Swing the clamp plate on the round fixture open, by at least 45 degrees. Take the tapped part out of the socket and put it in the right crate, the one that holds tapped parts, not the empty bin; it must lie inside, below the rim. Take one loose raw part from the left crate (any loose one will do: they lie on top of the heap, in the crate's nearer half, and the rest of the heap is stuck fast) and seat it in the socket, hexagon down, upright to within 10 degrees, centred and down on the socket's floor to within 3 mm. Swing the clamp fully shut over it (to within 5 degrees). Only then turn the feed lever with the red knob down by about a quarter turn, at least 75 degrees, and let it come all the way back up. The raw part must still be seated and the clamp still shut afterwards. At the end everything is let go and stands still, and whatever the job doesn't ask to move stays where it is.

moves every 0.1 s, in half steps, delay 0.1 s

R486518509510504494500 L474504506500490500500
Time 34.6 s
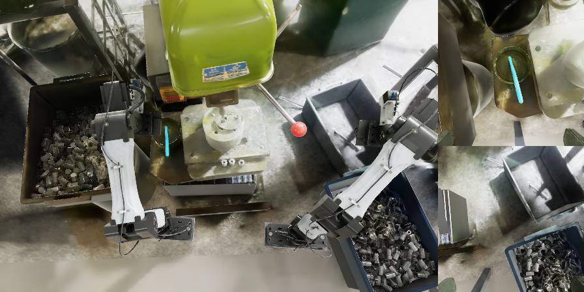C570 R606713341504588547600500493092 L440717352502589545600501494092

R471538518521508488500 L447508515498480500500
R449548517528512486500 L428510518498474500500
R438542510533516483500 L423510523500472500500
R452526503525516489500 L443500518501480502500
R455534498524518495500 L445496514503480503500
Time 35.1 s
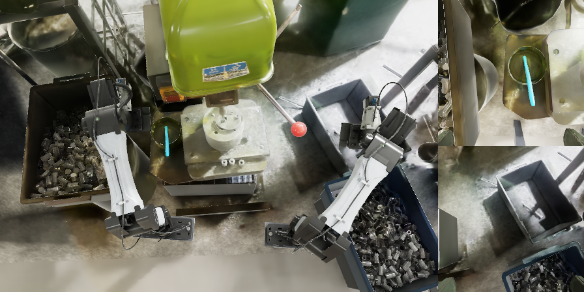C570 R600723347513578561599490490092 L430720354496591542600501507092

R458544505530516497500 L441494515503480503500
R454544502527514498500 L441492515506480501500
R449542497527512500500 L441492515506480501500
R447542500531508501500 L439490515505478503500
R448544496530508503500 L440488513505480503500
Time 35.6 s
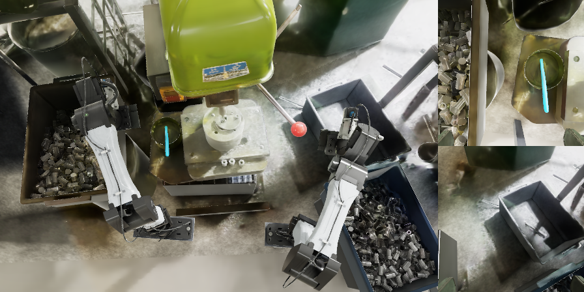C570 R589733349519563575598489485092 L419723355492592539598500519092

R444542495529504507500 L440490513505480503500
R440540494529500509500 L438492510505480503500
R438540494527498508500 L438492510505480503500
R433534495524492510500 L437494508505480503500
R430528494522488509500 L435494507503480505500
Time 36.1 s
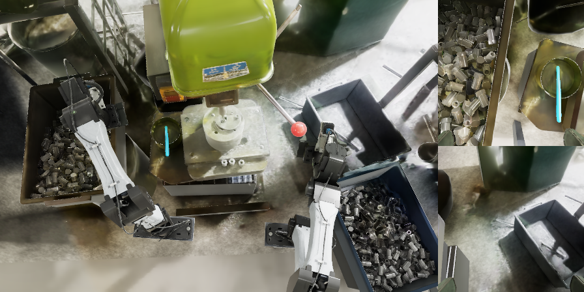C570 R575743349513547587599494489092 L409727356489593536595500531092

R430524494521486509500 L437494506503480505500
R425514495517482508460 L437496506503480505481
R423508497513480507460 L437498504503480503481
R422500500511480507474 L436500504503480503491
R421494502509482506460 L436500504503482503475
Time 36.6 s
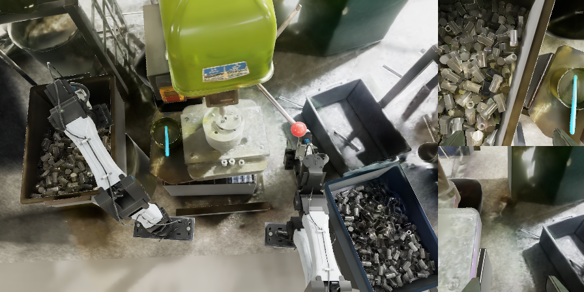C570 R557749348495537593600499506051 L398730355486594531591500542074

R423490503505484505460 L438502502503482505476
R423488505503484505471 L438500502503482505489
R454488506501494504488 L454494502503486505500
R452474512503498505500 L452496501503486505486
R443460518503502505500 L449498500503486505486
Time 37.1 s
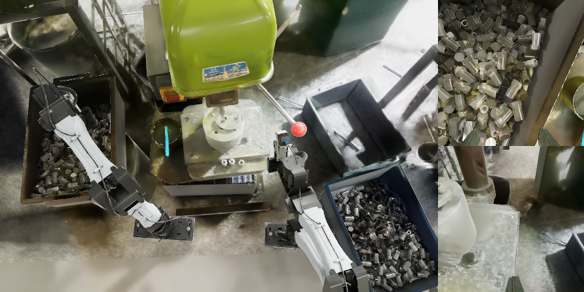C570 R541751348480538590598500522000 L389735354484595527586500550047

R427444524507502506500 L439504498503484503493
R453442526509506506500 L451500501503488503500
R455444525511512507500 L452500501503488503500
R443442526511514507500 L451500501503488505500
R426442528509516506500 L443506497501484504500
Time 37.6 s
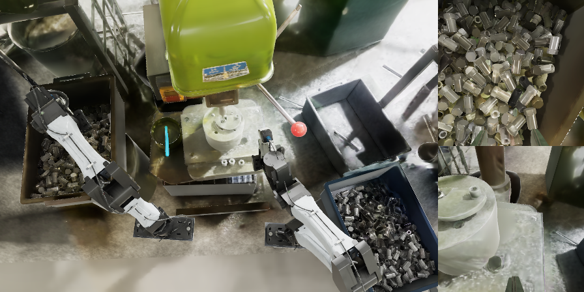C570 R527750349476542587596499526000 L382739353484596524583500556037

R455446527510518509500 L453502499501488504500
R455446527510522509500 L453504497501488504500
R445446526511522507500 L449504497503486505500
R424446526511522507500 L442508495501484502500
R452454520511520507500 L454504495501488502500
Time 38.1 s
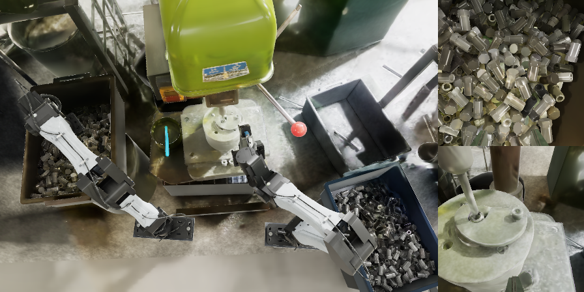C570 R512747352480543588597497523000 L375744351484596521578500562037

R484458517511518507500 L452510495501488502500
R503460513510514509500 L450510495501488504500
R501462513508510508500 L446516492500486502500
R498464510508508508500 L458508496501488502500
R496464509506506508500 L461502499503490505500
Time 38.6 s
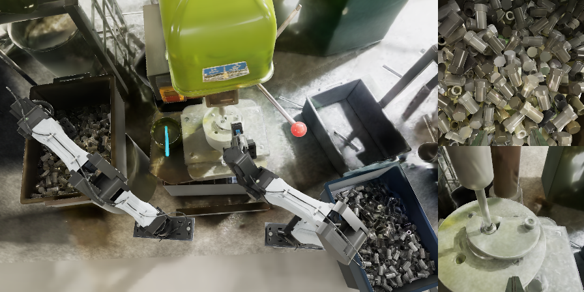C570 R508745354486541590599497517000 L368750349485597517574499567037

R496472507505504505500 L463496500503492507500
R497484503 L464500498501492504500
R498494500 L466500498501492504500
L467498499501492504500
L467496501503492505500
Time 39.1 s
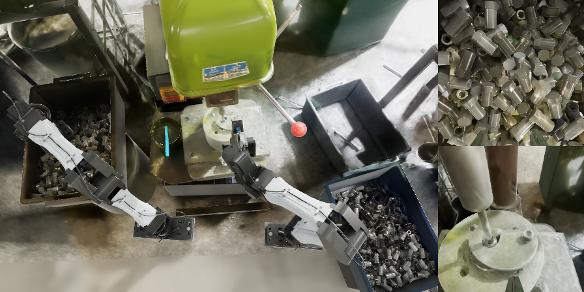C570 R508742355487538591599499514000 L365753347486598515572500569037

L465496500503492505500
L467496499503492505500
L471492501503494507500
L474488504504494507500
L476486505504496507500
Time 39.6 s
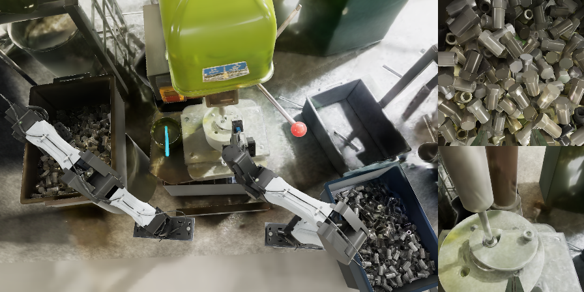C570 R508742355487538591599499514000 L363755346487598514570500571037

L478486505504496507500
L479486503503496507500
L481486504503496507500
L483490502503496505500
L489496502
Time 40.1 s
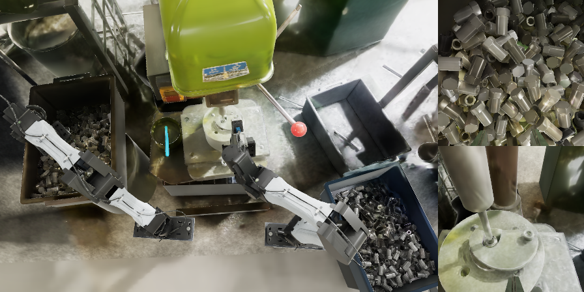C570 R508742355487538591599499514000 L361754347484598515570500572037

L494498501
hold
hold
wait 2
R495502511497506512500 L497506503489506504500
R491506521495510523500 L492510506480512506500
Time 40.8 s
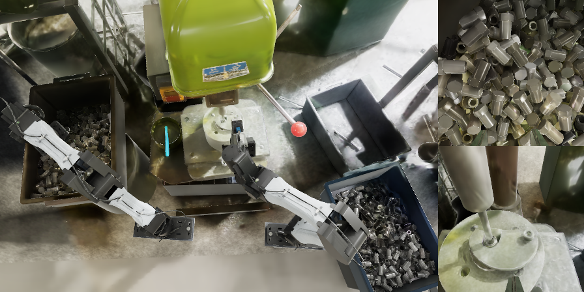C570 R508741355487538591599500514000 L360753347483597515569501573037

R488512532492516535500 L490518508467520509500
R487520538488518542500 L493522513461528509500
R489518540487518546500 L491522514456532512495
R489514540487518548500 L489520512454534512495
R489516530489514539500 L486518509454532514500
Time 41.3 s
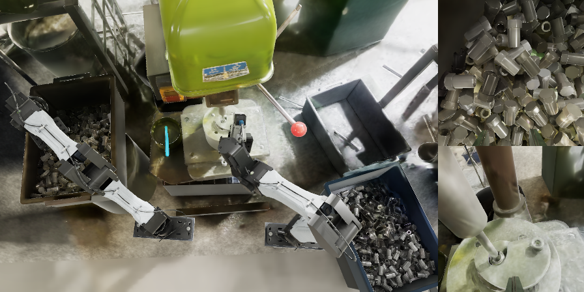C570 R505742360488540591598520504000 L356757350478598499575518564033

R493520523489510528500 L484516509454532514500
R494542515489506512500 L484516507454532514500
R497558514485504501500 L484514507452534513500
R500562510487502495500 L486514507454532514500
R503554507489502495500 L488512507456530512500
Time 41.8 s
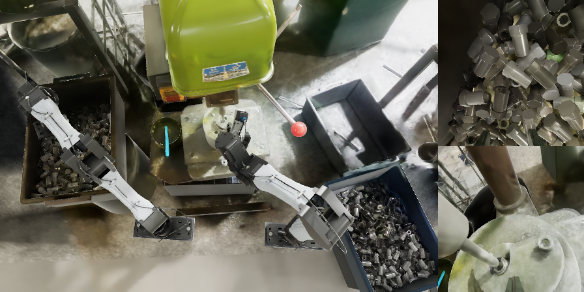C570 R503747363488544589595531497000 L351761352468592478582538543032

R513556497487502493500 L489512502465524508500
R521566488486500491500 L491514496474520506500
R533572481484500488500 L492514492483514504500
R546578472482500488500 L496518489485510501500
R558578470482500488500 L502524484486508497500
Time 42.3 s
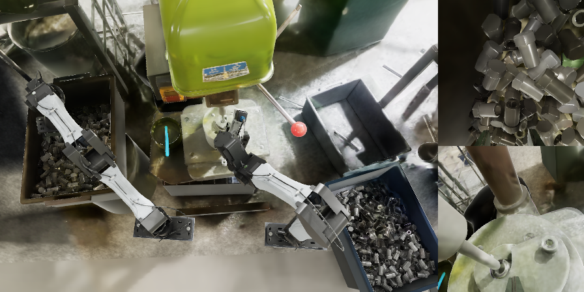C570 R503748364488544589595532497000 L348764353460586468583549528032

R566576470482500488500 L502526484489506495500
R569576479481500485500 L507522487491506496500
R570576483481500485500 L507514487491506496500
R564574490481498485500 L509508488491506496500
R561574494481496485500 L507502487493504496500
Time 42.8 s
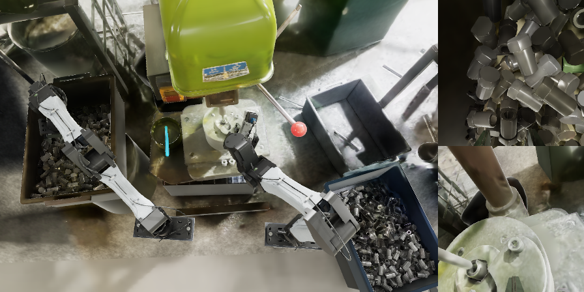C570 R511748363489544589594533495000 L347767353460586467583549525032

R548562507484494488500 L507502489493504496500
R538552515486494491500 L507502489493504496500
R524544520487492493500 L507502489495504497500
R516536528489492493500 L506500491
R511524525491494494500 L503494495
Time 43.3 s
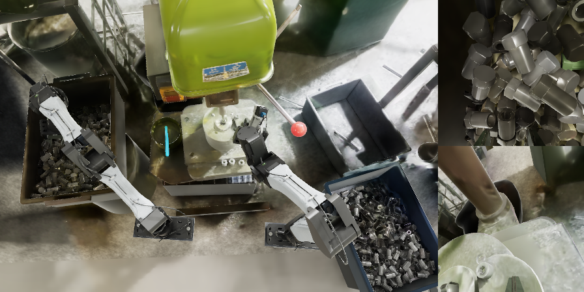C570 R518748368490545589594533494000 L348769352461585465585548522032

R507510516495494497500 L498486500
R504488507498494500500 L498486501
R505464505502494500500 L498486501
R499462498507494497514 L500486502
R494462490512494494507 L500486502
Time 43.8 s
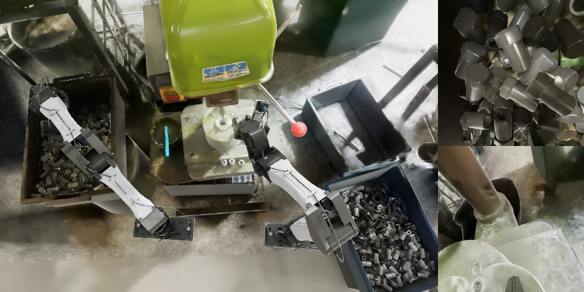C570 R519747371489547588595532495001 L348769351461585465585548521032

R484476472516490483509 L500490502
R472486454521488472505
R471498446524488467513
R484520445520492459509
R484532461517496461510
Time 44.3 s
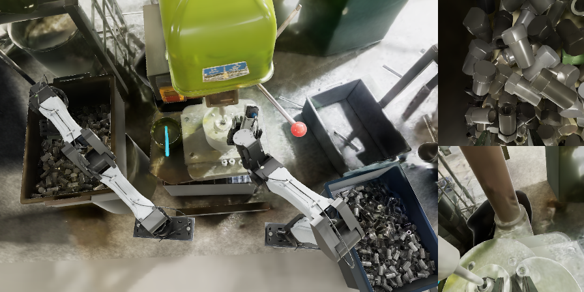C570 R510739364483535592597525509018 L348767351460585466585548522032

R483534476514498464506
R491538486509502469500
R496554493503502470506
R497554497502502476506
R497552497501502478500
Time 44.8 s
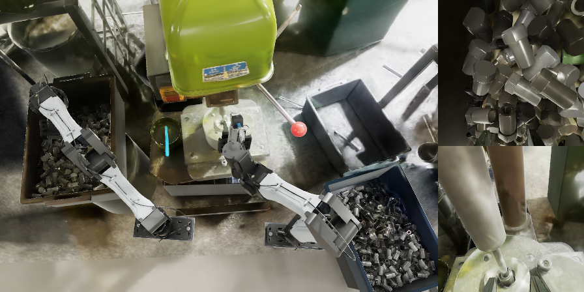C570 R503739361483525595598511514030 L348767351460585466585548522032

R499550496499502479500
R501546496498502481500
R500542498500502484500
R499538498501502486500
R497538497499502485500
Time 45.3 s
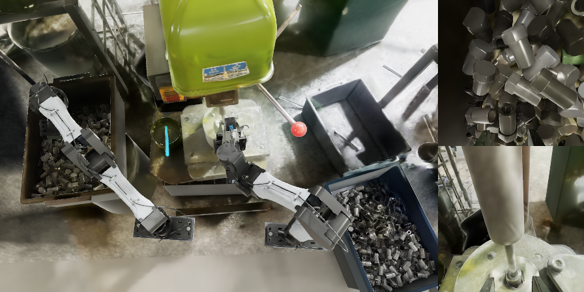C570 R500741362484524596599505515031 L348767351460585466585548522032

R503536497499502487500
R507530497498502489500
R511524498498502491500
R511526496498502491500
R509526496498502491500
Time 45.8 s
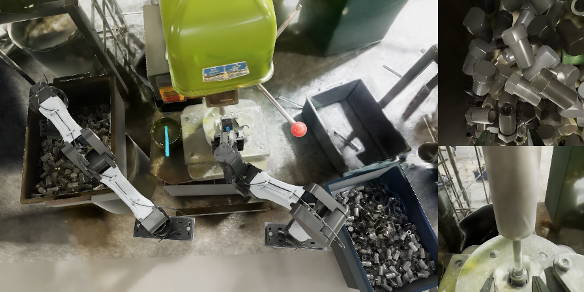C570 R499743362485523596599503515031 L348767351460585466585548522032

R511526496498502491500
R509526496496500491500
R509524496496500493500
R505516497
R504510499
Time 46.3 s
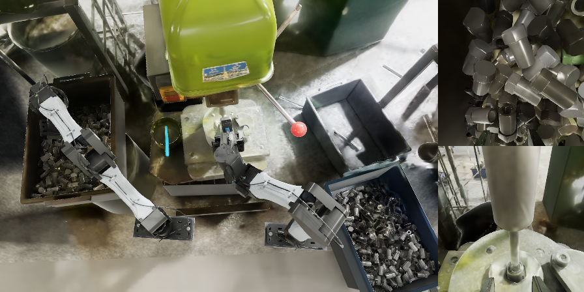C570 R499745361486524596599500515031 L348767351460585466585548522032

R502506499
hold
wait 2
R501504513 L497510497
R498508524 L494518492
R495508532 L491524488
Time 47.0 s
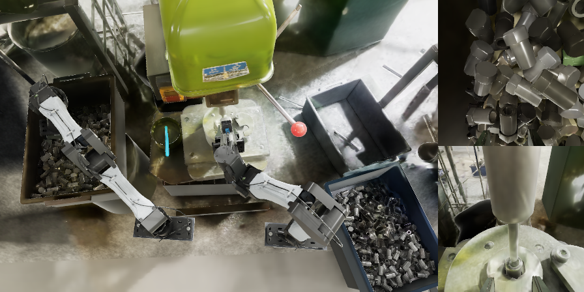C570 R500747361486525596599499514031 L348767352459585467584549522032

R492500535 L495532478495502497500
R487486528504496507500 L499526477495502495500
R483488527503496505500 L501520478495504495500
R483490527503496505500 L498514481
R485492527501496504500 L500510482
